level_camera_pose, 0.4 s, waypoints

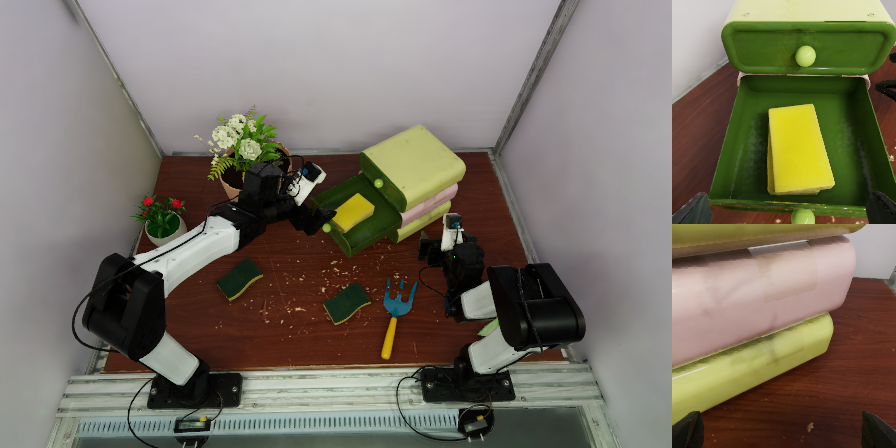R 272 827 519, -2 34 94, 100 -4 3, 89. L -43 701 534, 70 48 52, 59 2 -81, 86. Camera 920, -1 83 56, 100 1 0
R568707380498534594600496503089 L489675384570548552559502419086

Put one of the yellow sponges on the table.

L499683388549578539563499422087
